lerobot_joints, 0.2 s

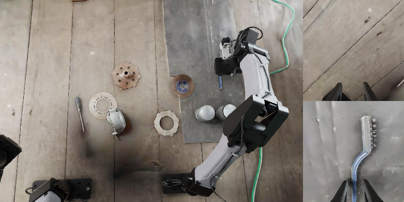R joints -20 133 108 -55 5 -22, 457 -403 18, 14 -13 -98, 2 -99 14, 25. L joints 36 57 51 -67 -2 -10, 151 356 134, 19 21 -96, 73 -68 0, 34. Camera 175 9 768, 19 -13 -97, -2 -99 13
{"right_j1.pos": -19.6, "right_j2.pos": 132.6, "right_j3.pos": 107.9, "right_j4.pos": -54.8, "right_j5.pos": 5.2, "right_j6.pos": -21.8, "right_grip.pos": 27, "left_j1.pos": 36.2, "left_j2.pos": 56.7, "left_j3.pos": 51.1, "left_j4.pos": -67.3, "left_j5.pos": -2.3, "left_j6.pos": -10.5, "left_grip.pos": 37}

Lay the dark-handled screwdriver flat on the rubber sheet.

{"right_j1.pos": -19.6, "right_j2.pos": 132.2, "right_j3.pos": 108.8, "right_j4.pos": -57.1, "right_j5.pos": 5.1, "right_j6.pos": -21.8, "right_grip.pos": 29, "left_j1.pos": 36.2, "left_j2.pos": 56.7, "left_j3.pos": 51.1, "left_j4.pos": -67.3, "left_j5.pos": -2.3, "left_j6.pos": -10.5, "left_grip.pos": 38}
